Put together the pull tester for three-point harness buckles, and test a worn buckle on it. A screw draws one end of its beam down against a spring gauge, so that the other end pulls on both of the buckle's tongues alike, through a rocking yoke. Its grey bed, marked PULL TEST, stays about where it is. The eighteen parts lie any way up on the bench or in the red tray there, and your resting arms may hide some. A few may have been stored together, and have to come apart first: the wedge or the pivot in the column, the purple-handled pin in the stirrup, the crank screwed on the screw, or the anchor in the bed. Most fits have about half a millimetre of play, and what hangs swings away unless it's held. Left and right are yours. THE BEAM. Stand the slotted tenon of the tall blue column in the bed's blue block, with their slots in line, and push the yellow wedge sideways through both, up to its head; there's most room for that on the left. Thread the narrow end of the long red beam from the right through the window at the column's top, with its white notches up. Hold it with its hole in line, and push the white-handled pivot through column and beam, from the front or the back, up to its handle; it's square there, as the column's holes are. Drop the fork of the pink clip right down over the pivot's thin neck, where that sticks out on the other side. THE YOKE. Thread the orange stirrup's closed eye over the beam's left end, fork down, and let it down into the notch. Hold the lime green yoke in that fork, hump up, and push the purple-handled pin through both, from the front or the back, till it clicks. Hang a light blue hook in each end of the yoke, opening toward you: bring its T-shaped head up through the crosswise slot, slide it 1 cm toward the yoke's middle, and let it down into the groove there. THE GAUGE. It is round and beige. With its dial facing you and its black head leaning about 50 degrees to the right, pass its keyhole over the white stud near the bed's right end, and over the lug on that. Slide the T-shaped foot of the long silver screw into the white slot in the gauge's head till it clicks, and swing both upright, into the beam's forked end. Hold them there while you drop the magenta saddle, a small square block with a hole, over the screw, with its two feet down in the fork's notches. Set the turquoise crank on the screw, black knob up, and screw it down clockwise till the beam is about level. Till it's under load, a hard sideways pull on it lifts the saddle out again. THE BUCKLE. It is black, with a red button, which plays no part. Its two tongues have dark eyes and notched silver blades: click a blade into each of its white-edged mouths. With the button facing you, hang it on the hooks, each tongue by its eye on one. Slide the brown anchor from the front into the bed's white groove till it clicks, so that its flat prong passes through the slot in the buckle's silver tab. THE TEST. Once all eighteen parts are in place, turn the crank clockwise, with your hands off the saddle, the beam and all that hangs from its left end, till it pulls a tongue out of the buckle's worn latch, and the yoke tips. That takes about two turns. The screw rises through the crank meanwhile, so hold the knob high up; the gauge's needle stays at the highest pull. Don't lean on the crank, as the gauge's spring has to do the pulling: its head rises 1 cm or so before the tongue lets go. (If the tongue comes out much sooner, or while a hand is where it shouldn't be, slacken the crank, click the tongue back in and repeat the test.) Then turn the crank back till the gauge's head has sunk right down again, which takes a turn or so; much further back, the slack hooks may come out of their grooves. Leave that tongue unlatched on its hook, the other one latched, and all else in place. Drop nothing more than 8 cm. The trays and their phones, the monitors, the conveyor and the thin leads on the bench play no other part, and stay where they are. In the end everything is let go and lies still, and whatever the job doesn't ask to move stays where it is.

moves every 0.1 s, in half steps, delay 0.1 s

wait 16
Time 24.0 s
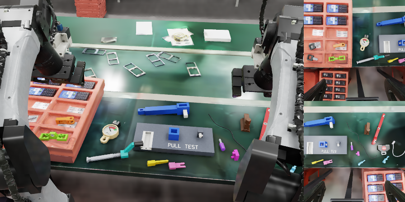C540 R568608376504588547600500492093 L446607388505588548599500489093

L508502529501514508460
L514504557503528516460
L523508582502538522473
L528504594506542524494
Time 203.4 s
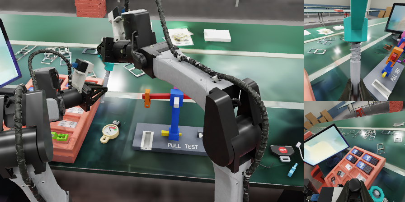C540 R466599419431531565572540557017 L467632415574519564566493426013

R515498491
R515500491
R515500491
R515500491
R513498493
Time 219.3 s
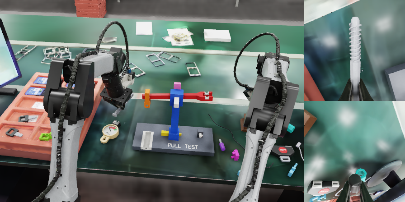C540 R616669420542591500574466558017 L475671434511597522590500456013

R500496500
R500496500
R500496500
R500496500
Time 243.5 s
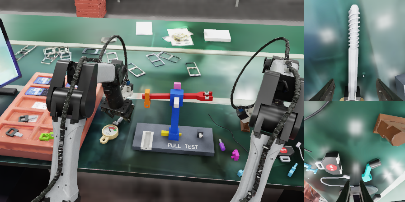C540 R607666406525597502504497600017 L473681429508598516594498466074

L478460442486452503508
L476464436484454505500
L480470446486462505500
L481476453488466503500
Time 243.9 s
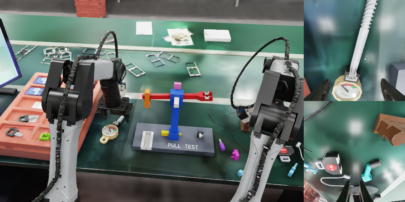C540 R607666406525597502504497600017 L470676421503600509599498488082

L481480459490470503500
L480482463492474501500
L482482467492478501500
L486482475496482502500
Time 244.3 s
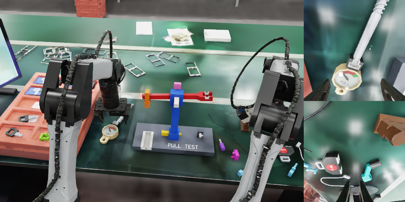C540 R607666406525597502504497600017 L469676417501600504600499498082

L481484479496482502500
L477484482498482502500
L473484482498482502500
L473484484498484502500
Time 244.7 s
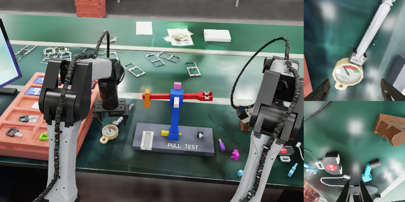C540 R607666406525597502504497600017 L468676416501600502600499503082

L479484487500488502500
L485486489500492502500
L489484491502494500500
L491484491
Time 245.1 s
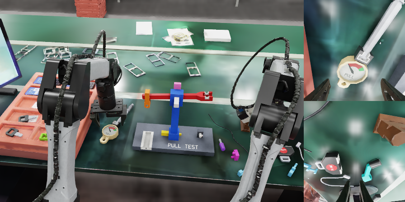C540 R607666406525597502504497600017 L466675415501600500600499506082

L490484493
L490484493
L492486495
L494492498
hold
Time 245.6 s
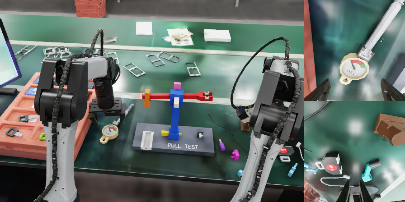C540 R607666406525597502504497600017 L465673414501600502600499508082

L500504498
L500504498
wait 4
L502518506502500500500
L503532514506500498500
L503530514506500498500
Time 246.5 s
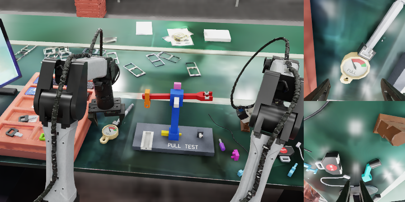C540 R607666406525597502504497600017 L465675413501600501600499508082

L503534510502500500500
L502534506
L500536500498500500500
L502540502
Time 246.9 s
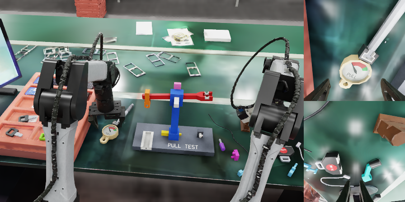C540 R607666406525597502504497600017 L465678413501600502600499509082

L503536510
L503538514502500500500
L503540508500500500500
L502540502498500500500
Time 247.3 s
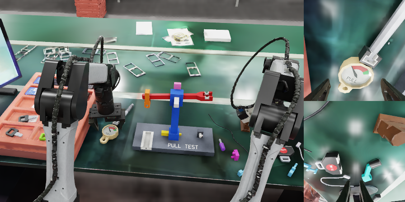C540 R607666406525597502504497600017 L465680413501600503600499509082

L502538500496500500500
L502534502
L502530502
L502526502
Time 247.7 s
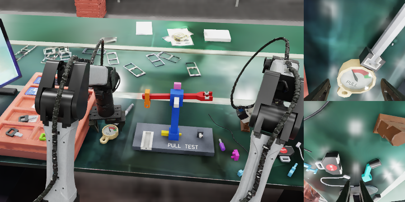C540 R607666406525597502504497600017 L465681413501600502600499509082

L502526502
L502526502
L502526502
L502522500
L502512500
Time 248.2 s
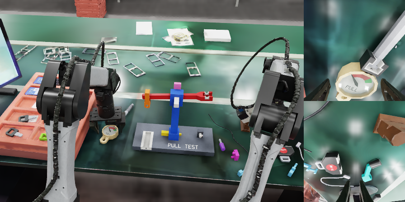C540 R607666406525597502504497600017 L465684413500600501600500509082

hold
hold
hold
hold
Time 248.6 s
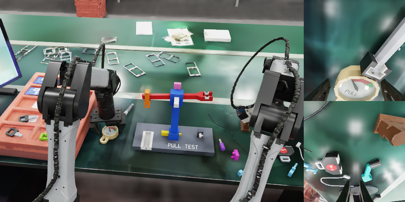C540 R607666406525597502504497600017 L465685413500600501600500509082

L502498500498500500460
L502498500498500500460
L502498502500500500460
L502498504500500500460
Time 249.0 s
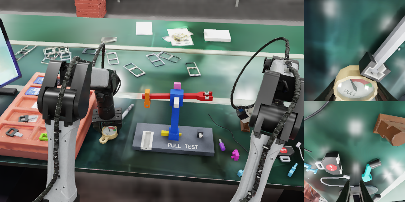C540 R607666406525597502504497600017 L465685413500600501600499509058

L502498504500500500460
L502498504500500500460
L502498504
hold
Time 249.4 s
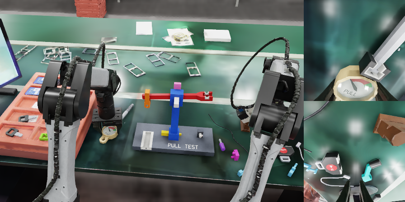C540 R607666406525597502504497600017 L465685414500600501600500509058

hold
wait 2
R486510503509500513500 L500492500
R474518506518502527500 L502482500
R462520497525504540500 L499464490496500500490
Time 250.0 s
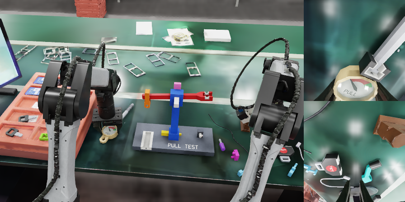C540 R604670405518598503503496600017 L465684414500600501600500509058

R460506493533508544500 L497448482492500501490
R467488484537516545500 L499438490498500500490
R471472482541520545500 L502434500504500498490
R473464486541522543500 L516430525518512495490
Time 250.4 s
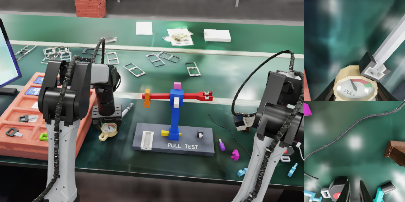C540 R599675398496599512513489599017 L465680413500600498600500509058

R473468484539522543500 L533422548529524492490
R480468497532516532500 L531428546529524492490
R480468497532518530500 L542422555535528490490
R480466495532520530500 L548418559539532489490
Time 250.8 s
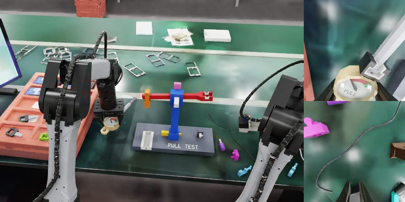C540 R595676394481595523525482595017 L469675418502600505600498500058

R482466493528518528500 L544422557537528488490
R489462491528520528500 L550412566543528489490
R490462495530522528500 L553404570545530487490
R487464491528520528500 L552404566545528489490
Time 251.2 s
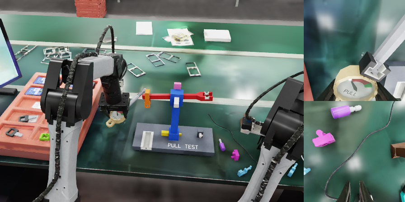C540 R593676389470590532537480591017 L475670426507599516599495488058

R489462491528522528500 L558398568547528487490
R490460493530522528500 L560394568549528487490
R490460493528522526500 L558394566547526487490
R492460493528522526500 L563388568551528487490
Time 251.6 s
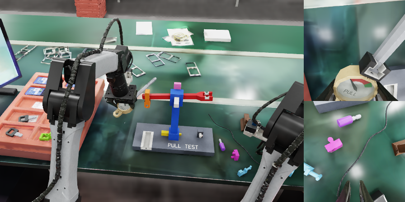C540 R591676385463583542549479584017 L482664433512595528597494477058

R492458495530522528500 L567384569551528487490
R494458494530522526500 L566386565551526487490
R494458494530522526500 L570382565553526488490
R496456494530522526500 L574384563553524488490
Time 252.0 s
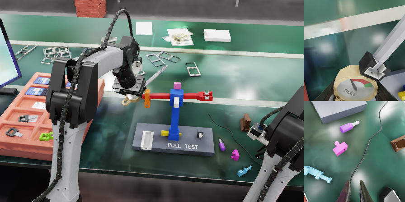C540 R590675382458575551560480578017 L490657439518590539594495467058

R496456496530522526500 L574384561553524488490
R498456496530524526500 L580380560553522488490
R500456494530524526500 L582384558553522488490
R502454494530522524500 L584388556553520488490
